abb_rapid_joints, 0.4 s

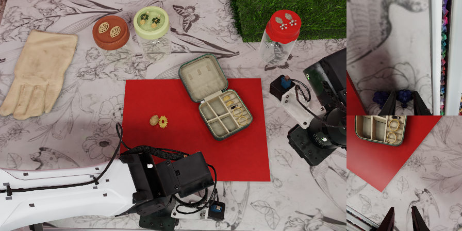R joints 25 69 48 -55 -3 -13, 203 -197 112, 19 16 -97, 64 -77 0, 26. L joints -69 93 46 -38 4 31, 84 53 14, -5 -11 -99, -99 16 3, 25. Camera -1 4 720, 39 6 -92, 2 -100 -6
T_ROB_R: MoveAbsJ [24.8,68.6,47.6,-55.4,-3.0,-12.8], vmax, fine, tool0;
T_ROB_R: g_MoveTo 25.6;
T_ROB_L: MoveAbsJ [-68.7,92.9,45.8,-37.8,4.3,30.6], vmax, fine, tool0;
T_ROB_L: g_MoveTo 24.5;

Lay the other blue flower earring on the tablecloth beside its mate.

T_ROB_R: g_MoveTo 25.5;
T_ROB_L: MoveAbsJ [-66.4,78.4,40.6,-42.3,4.5,29.6], vmax, fine, tool0;
T_ROB_L: g_MoveTo 24.1;
